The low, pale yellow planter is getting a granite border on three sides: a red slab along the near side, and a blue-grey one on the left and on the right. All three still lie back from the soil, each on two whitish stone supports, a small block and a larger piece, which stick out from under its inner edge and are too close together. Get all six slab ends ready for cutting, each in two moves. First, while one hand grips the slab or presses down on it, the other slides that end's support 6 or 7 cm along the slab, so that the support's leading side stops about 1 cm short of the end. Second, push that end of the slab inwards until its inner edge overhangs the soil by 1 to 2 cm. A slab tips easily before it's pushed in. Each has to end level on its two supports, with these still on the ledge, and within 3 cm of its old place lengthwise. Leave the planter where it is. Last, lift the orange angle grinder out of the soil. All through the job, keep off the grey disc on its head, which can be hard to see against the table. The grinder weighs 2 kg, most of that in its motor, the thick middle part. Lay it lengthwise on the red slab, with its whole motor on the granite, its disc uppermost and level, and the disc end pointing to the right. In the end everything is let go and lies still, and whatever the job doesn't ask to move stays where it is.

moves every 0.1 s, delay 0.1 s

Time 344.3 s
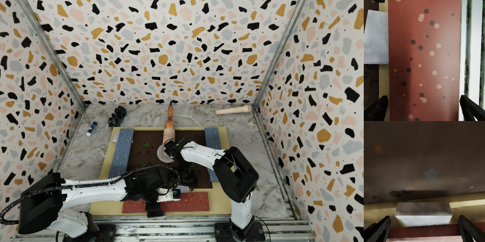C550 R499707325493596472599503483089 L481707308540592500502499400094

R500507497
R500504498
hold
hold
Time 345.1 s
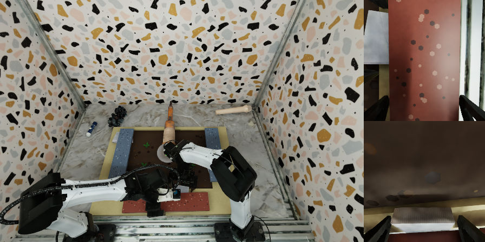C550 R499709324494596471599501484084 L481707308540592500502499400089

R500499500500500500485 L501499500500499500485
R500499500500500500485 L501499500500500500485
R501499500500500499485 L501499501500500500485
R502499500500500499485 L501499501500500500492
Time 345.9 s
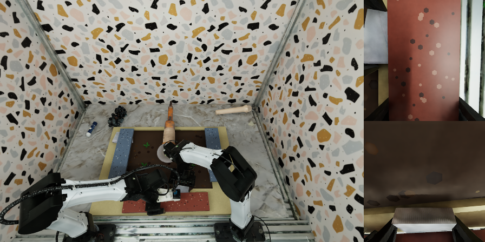C550 R499710324493596471599502484069 L481707308540592500502499400076

R502493500500500493490 L501488500500500492490
R502494500500500495490 L502488498500500493490
R503495500 L502489499499500494490
R502496500 L502490499499500495490
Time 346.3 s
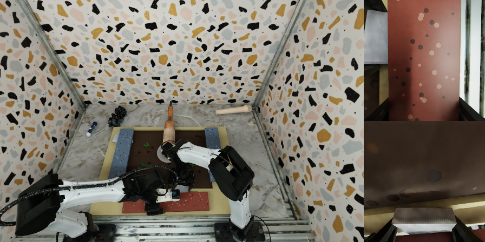C550 R499709325498596472599498485069 L481707308542591501502500400076

R508496499 L502490498499500495490
R513496499 L502490499499500495490
R519496499 L503490499499500495490
R524496498 L505490499499500495490
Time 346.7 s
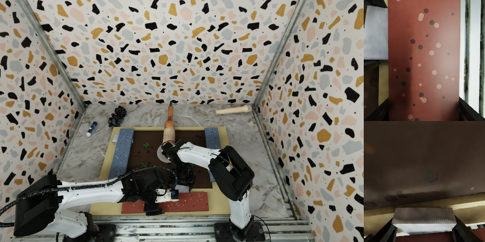C550 R499709324498596471599497484069 L480707308542591501502500400076

R529495498500500499490 L507490500500501495490
R531495498 L509490501500501495490
R530495499 L509490502501501495490
R527495499 L510490504502501495490
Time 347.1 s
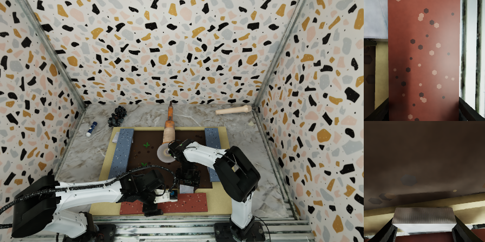C550 R506709324497595470598497482069 L479707307542591499502498400076

R521495499 L510491504502500495490
R518496498501498501490 L510491505502500496490
R516496499501498502490 L510491505503500496490
R515496499501499503490 L510492505503500496490
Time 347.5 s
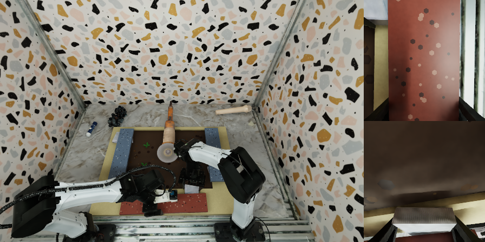C550 R512709324498595470598496482069 L479707306542591498502497400076

R510496500502499503490 L509492505503500496490
R509496500502498504490 L509492505503500496490
R508496501502498504490 L509492505502500496490
R509496502502498505490 L508493504502500496490
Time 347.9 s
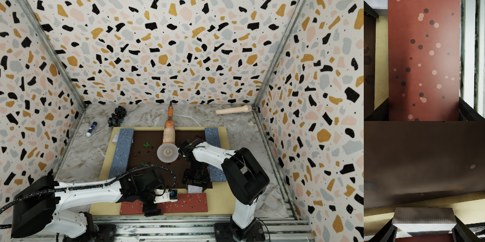C550 R515709324497595469598497482069 L479706307543590499502498400076

R506496502503498505490 L507494504502500497490
R503496502503498504490 L505496503
R500496502503498504490 L503497502
R499496503503499504490
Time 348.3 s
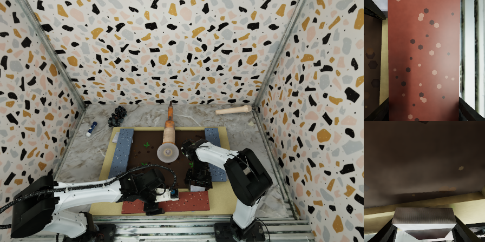C550 R517709324497595469598498483068 L481705308545589500502499400076

R499496503503499504490
R499496503503499504490
R498497503502500503490
R498498502
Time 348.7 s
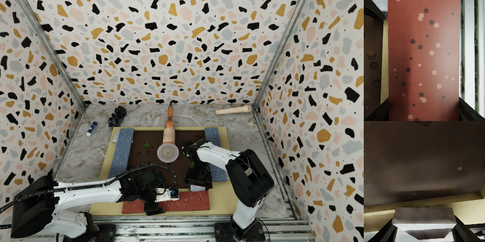C550 R517708324495596471599500483068 L481705308546589500502499400076

hold
hold
hold
R499503499 L499503500500500502490
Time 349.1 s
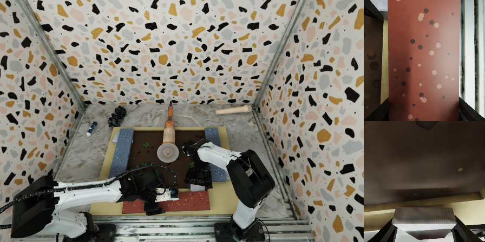C550 R517708325494596471599501483068 L481705308546589500502499400076

R500505499 L499505500500500503490
R500505499 L498508500500500504490
R500503500 L496511501500500506490
R500502501 L495515500500500508490
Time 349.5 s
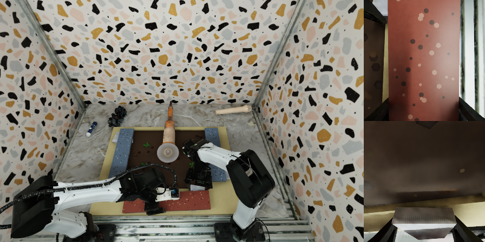C550 R517709324494596471599501483068 L482704308546589500502499400076

L494517500500500509490
R500502499500500500522 L493517499499500509520
R500502499499500500522 L491515499499500508520
R500502499499500499515 L488518497498499509514
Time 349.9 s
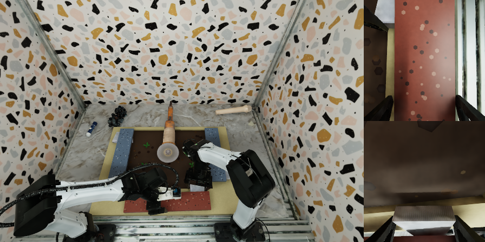C550 R517709325493596472599502483088 L488699311552585504502504400093

R501501499 L470536489495499516500
R501501499 L460549484492499522500
R501501499 L458551482491499523500
R501490501 L458540482491499523500
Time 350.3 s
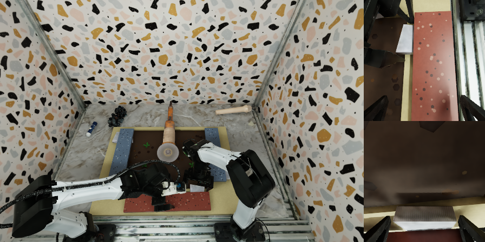C550 R516709325493596472599502483089 L490697312556583506502506400094

R501478503 L461523484492499521500
R499465504501496500500 L469491487493496517500
R497457504504492502500 L476465490494494514500
R495463498508480506500 L477450490490483515500
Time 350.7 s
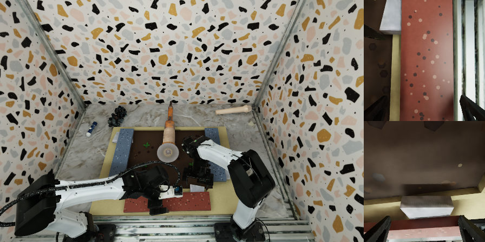C550 R516703326493596471599502484089 L485699310546589502503501400094

R493470492512469509500 L470451487486473518500
R490481488515461511500 L459463483480465524495
R487487488517458512500 L451472482477461528495
R486493490518457513500 L445478487477459529494
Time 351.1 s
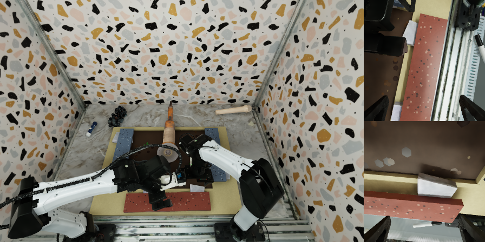C550 R512694321490597479598513517089 L486675309543590503529490405089

R482496494520457514500 L442484491476458530500
R479497496521457516500 L436502499476458530500
R477497497521457516500 L432513506476458530500
R475497498521457517500 L435529509475458529495
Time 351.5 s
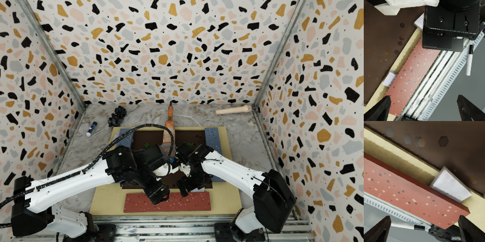C550 R509693315486598486582520553089 L478668310531595500560480423087

R474497498522456518500 L444536507475460527495
R473498498522456518500 L454544505475461525494
R471497498522456519500 L458550502474462524500
R469496498522456520500 L462554500473462524495
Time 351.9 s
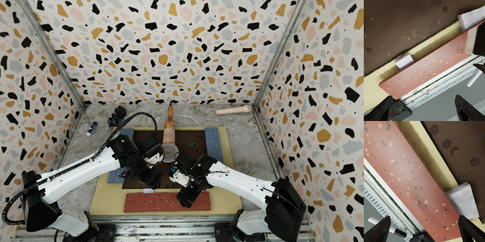C550 R504694310475597492545518588089 L466679320516598490591482462079

R467496498521456520500 L466553500474461522500
R458496498519462519500 L471546498477465520500
R449496499516468517500 L473540494479469518500
R445496502512479514505 L477525488484480514500
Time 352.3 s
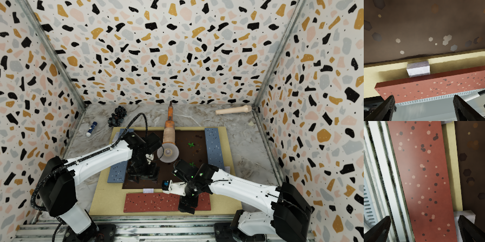C550 R498695306465594494506508599089 L462694326510597478599490499076

R445497505508489511505 L479514483486488511500
R456492508506495510500 L480506479488494510500
R466487510506498511500 L480505478488496510500
R477487510505500509500 L479505478488497510500
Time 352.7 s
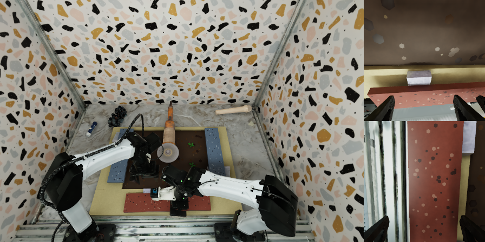C550 R489698305464593492495506600093 L462696327511597478599490507076

R482489509504500508500 L478505477488498510500
R482489508504500508500 L479504478489498510500
R483489508504500507500 L481502480490499509500
R485490507504500506500 L485499484492500507500
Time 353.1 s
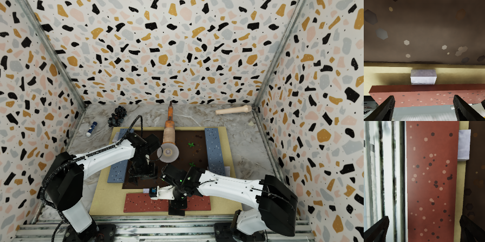C550 R487697306462592494495505600093 L460698325508596474599494510076

R489494505503501505500 L489498488494500506500
R495498502 L492498491496500504500
L495499495497500503500
R502502500 L498499498
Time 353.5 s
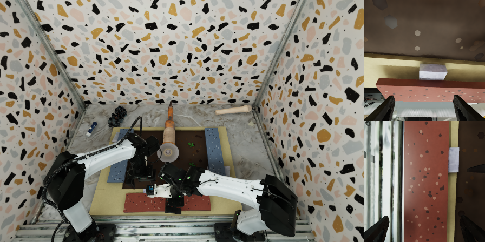C550 R484694307456590496494502600093 L457697322504595468599499510076

R503502500
R503502499
R503502499 L501499502
R503502499 L501499502
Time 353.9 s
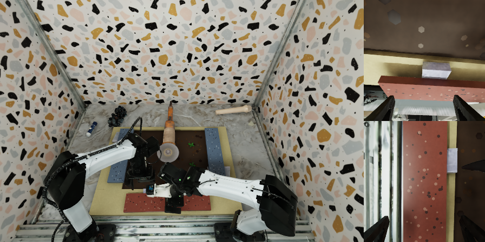C550 R483694307456590497495501600093 L456697321502594467599501510076

R502502499 L501499502
L502499502
L501499502
L501499502
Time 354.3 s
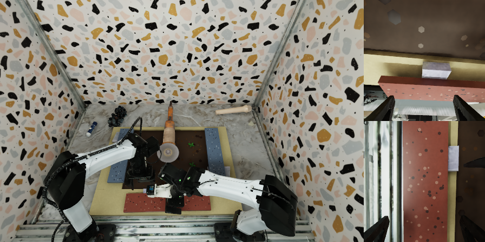C550 R484695307457590497495501600093 L456697322503594467599501510076

L501499502
L501499502
L501499502
L501499502
L501499502
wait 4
R503507501 L503507500501502499500
R505514501 L505514500501503499500
R505521502 L507521499500504499500
R502520503 L506525496499504501500
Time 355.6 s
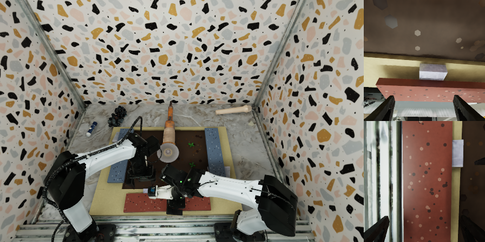C550 R486698306458591496496502600093 L458698323504595469599499510076

R497513504 L504523494498504501500
R495512505 L504520493499505501500
R495512505 L504517494500504500500
R497515504 L503517493499504501500
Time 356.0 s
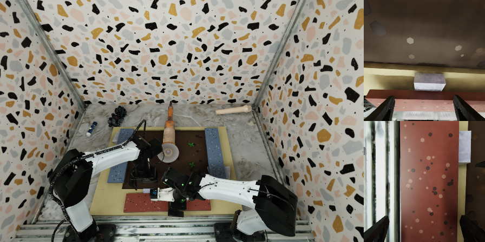C550 R486703306457590497495501600093 L460703323504595469600499508076

R498514504 L502516493499504501500
R498509504 L502516493498504501500
R498506504 L501515493499504501500
R499504503 L501516492498504501500
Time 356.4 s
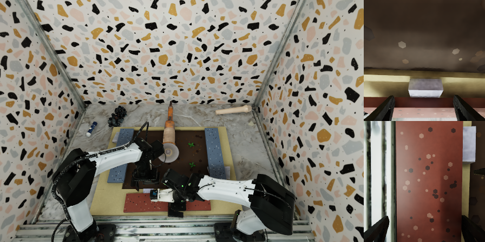C550 R486705306456590497495501600093 L461706323503595469600499507076

R500505503 L501516492498504501500
R501505502 L500513493498503501500
R501505502 L499510493499503501500
R501505501 L498508493499503501500
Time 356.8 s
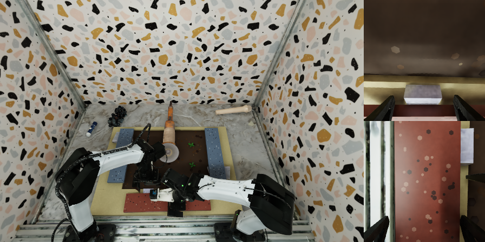C550 R486705307456590497496501600093 L462708323503595469600499506076

R500503501 L498508492498503501500
L497507492498503501500
L497507492498503501500
L498506494
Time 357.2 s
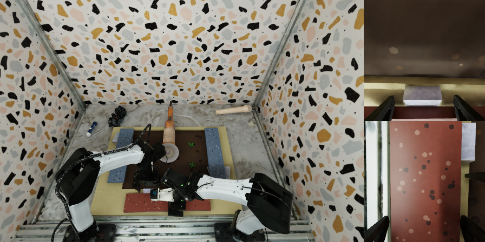C550 R486706307457590497495501600093 L462709322502595468600499505076

L499504497
L500502499
hold
hold
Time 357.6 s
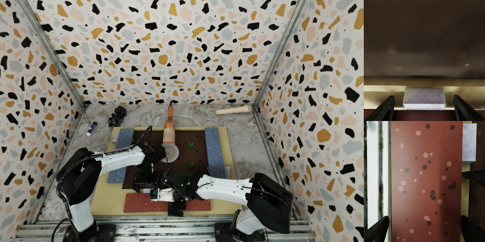C550 R486706307457590497495501600093 L461710321501595467600500503076

hold
R499499500500500500492 L499500500500499501492
R500499500500500500492 L499500500500499501492
R500499500500500500485 L500500499500499501485
R500499500500500500485 L500500499500499500485
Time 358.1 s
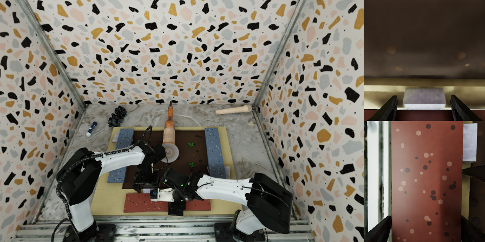C550 R486706307457590496495502600084 L461710321501595467600500503066

R499499500500500500485 L500500499500499500485
R500499499499500500485 L499500500500499500485
R500499498499500499492 L500499501500499500485
R500499499499500499492 L499499501500499500485
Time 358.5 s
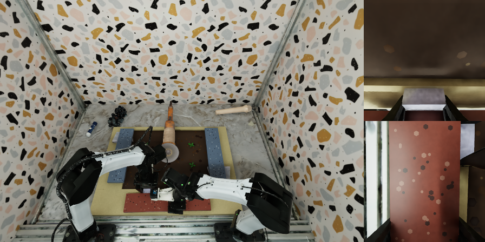C550 R486706308457590497495501600076 L461710320501594467600499503047

R500499498499499500492 L499499501500499500492
L500499501500500500492
R498494499499500504490 L500496500500500503492
R497488499499500508490 L500493500500500506490
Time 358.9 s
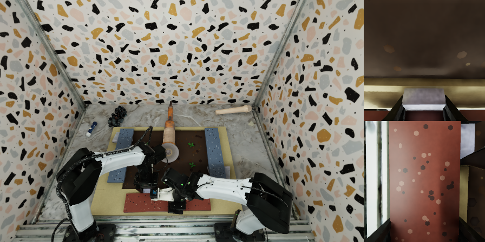C550 R486706308457590497495501600076 L461710320501594467600499503046

R497488498499499508490 L499493501500499506490
R497489498500499507490 L499493501500499505490
R496490498500499507490 L499494501500499503490
R496490499500500507490 L499494501
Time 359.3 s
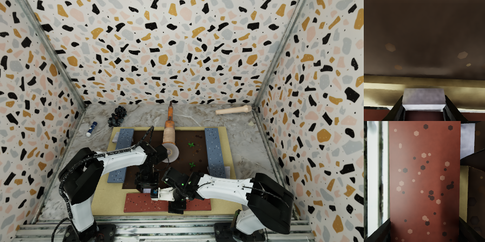C550 R486706308456590496495502600076 L461710320498594467600503503046

R496490499500500507490 L493494501
R496490499500500506490 L486494501500501502490
R495490499500500506490 L480494500
R493490500500500506490 L474494499500503502490
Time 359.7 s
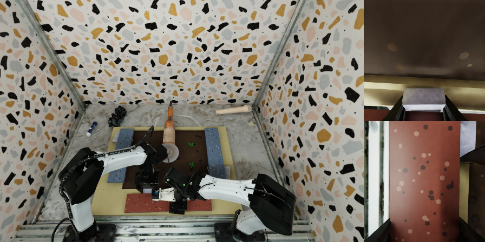C550 R487706307456590496495502600076 L461710321498594467600504504046

R492490501500500506490 L469494498500503502490
R491491502501500505490 L470494498500504501490
R490491503501500505490 L477495497500504500490
R489492503502500505490 L482495497500504499490
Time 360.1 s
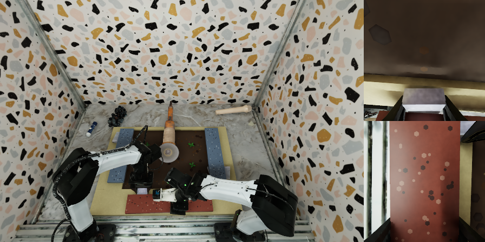C550 R488706306455589495495503600076 L454710321496594467600505504046

R490492504502500505490 L485495497500504498490
R490492504502500505490 L486495498500503497490
R490492504502500505490 L490495498500503496490
R490493504502500504490 L491496499501502496490
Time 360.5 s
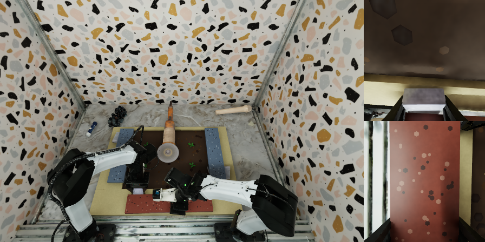C550 R488705306455589494495504600076 L450710321496594467600505503046

R491493504502499504490 L491496499501502495490
R492494505502499503490 L491496499501502494490
R493494505502499503490 L493496501502502494490
R492494504502499503490 L498497502502503495490
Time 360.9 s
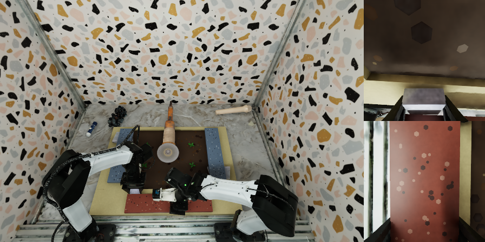C550 R487705306454589495496504600076 L446709320497594466600504503046

R493495503502499503490 L501497502502503495490
R495496503 L502497502502502496490
R499499502 L501497501502502496490
R503501500 L501497501502501496490
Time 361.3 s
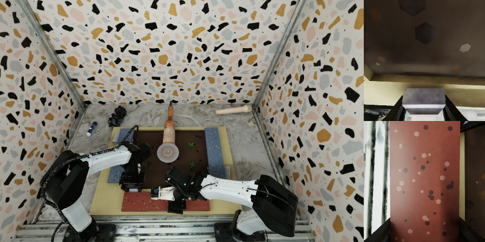C550 R484703307450586496495502600076 L446709320498594467600503501046

R504503499 L501497501501501497490
R504503499 L502498501
R504503500 L502500500
R504503500 L502500500
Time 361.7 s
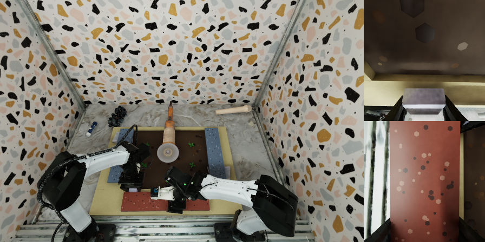C550 R484703307450586496495502600076 L445709320499595468600501500046

R504503500
R504503499
R503502500
R503502500
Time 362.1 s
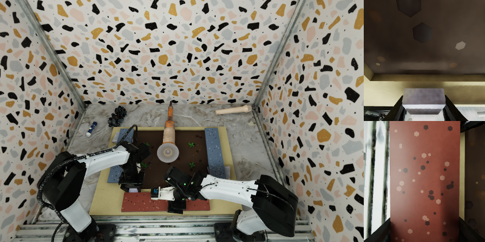C550 R485703307451587495494502600076 L446709320500595468600500500046

R502502500
hold
hold
R502504501501501498490 L500503500
R503506501501501497490 L500505500
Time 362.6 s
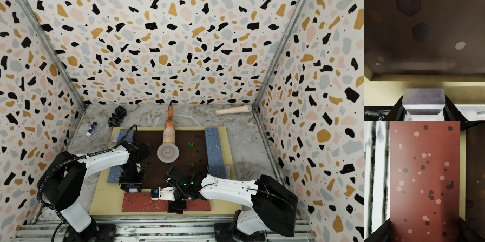C550 R485703307451587496495502600076 L446709320500595468600500500046

R503508501500501495490 L500505500
R503510500500501495490 L500505499
R503512500499500494490 L499504498
R503513499499500493490 L498504497
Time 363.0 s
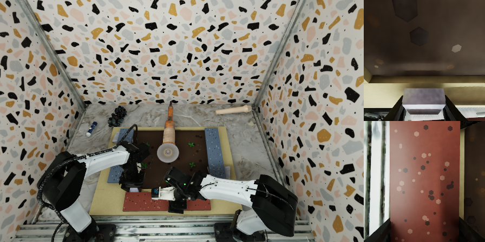C550 R486705308453588497495501600076 L446709321501595469600499500046

R502510499499500495519 L498504497499500501529
R501507499500500496519 L498504497499500501529
R505509498499500495513 L498503497499500501519
R521525490496500488500 L499503498
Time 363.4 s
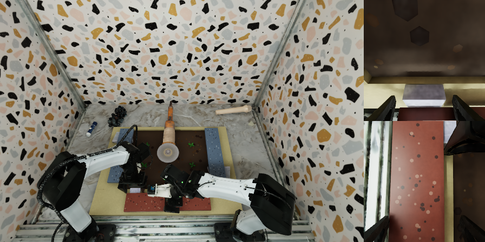C550 R480700311446584500495497600092 L446709321501595468600499500074

R530534485493500484500 L499502499
R531536485493500483500
R530524485493501483500 L500491502
R527509487494501484500 L500479505
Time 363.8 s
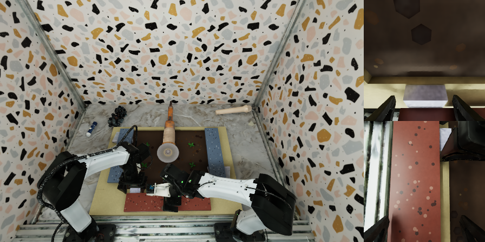C550 R480700310447585500495497600093 L446709320500595468600500500074

R521486490496501488500 L500464504501503500500
R516468493498501492500 L500453504503507499500
R521470489502502493492 L499457493508519497492
R529482484504503491492 L497464483513530495492
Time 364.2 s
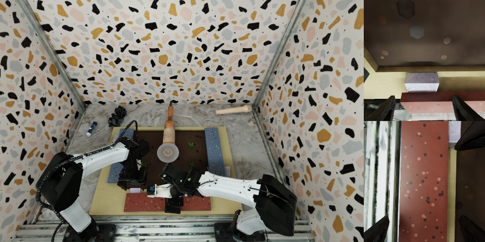C550 R482693308451587498493499600090 L447700322501595470600497496071

R538499479505504487485 L496474476516538494485
R542508480506505486485 L495483474517541495485
R545513482507506486485 L495490476518541495485
R544512484508507486485 L498493480520542494487
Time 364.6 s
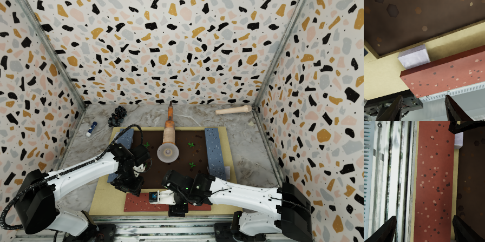C550 R489690300454589503491492599069 L447694311500599484590493458050

R542511486509508487485 L501495483521542492485
R541512487509508488485 L504495485522542491487
R541517490509509488485 L506496486523541491485
R539519493510509488485 L508497486523541490488
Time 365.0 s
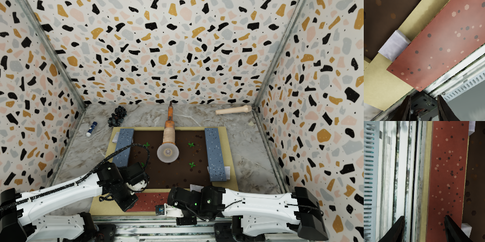C550 R496691293457590509490485598049 L446694303503600498568496426031

R532526499508509489485 L509498486523540490485
R527531505506509491485 L510498487523540489488
R521534511505508493485 L512501489523539489489
R513532511504506496485 L513503492522538488493
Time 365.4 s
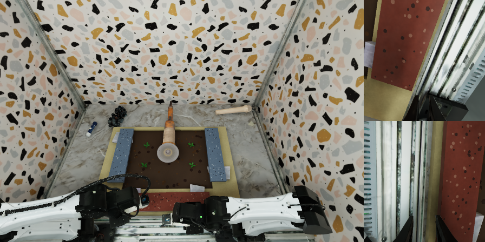C550 R503698290464592515492481598027 L445695293513598511529507405011

R506529511503505498485 L514509498518527489494
R504528511503504498488 L515512503514517491500
R504520510503504497491 L516516508510508492500
R505512508503503497494 L517517510507504492500
